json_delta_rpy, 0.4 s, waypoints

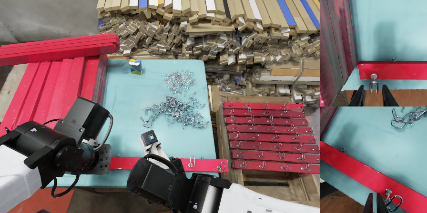R 155 27 47, 44 34 -83, 45 -89 -13, 8. L 171 170 61, 16 1 -99, -1 -100 -1, 28. Camera 56 5 569, 48 1 -88, 1 -100 0

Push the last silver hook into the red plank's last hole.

{"right": {"position": {"x": 106.0, "y": -19.8, "z": 45.1}, "rotation": {"roll": -11.6, "pitch": 6.9, "yaw": 25.3}, "grip": 0.14}, "left": {"position": {"x": 22.5, "y": 12.6, "z": 95.4}, "rotation": {"roll": -7.5, "pitch": 7.8, "yaw": 22.1}, "grip": 0.39}}
